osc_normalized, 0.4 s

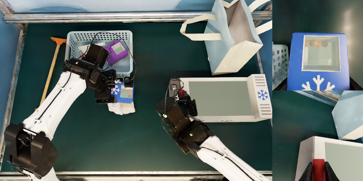R 347 -168 141, 78 -23 -59, 0 -93 37, 20. L 376 92 102, -2 -39 -92, -100 1 2, 80. Camera 150 -1 853, 29 1 -96, 0 -100 -1

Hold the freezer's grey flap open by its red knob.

[-0.006, -0.105, -0.001, 0.424, 0.002, 0.011, 1.00, 0.000, 0.000, 0.000, 0.000, 0.000, 0.000, 0.15]
